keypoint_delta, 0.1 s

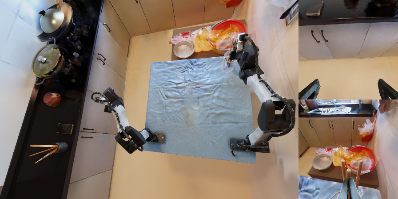R 273 828 539, -8 31 95, 100 2 8, 4. L -587 868 256, -81 57 12, 13 -1 99, 93. Camera 1060, -28 92 28, 96 29 0

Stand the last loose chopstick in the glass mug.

R500502498503501499494501498 L535509509505502507497496499
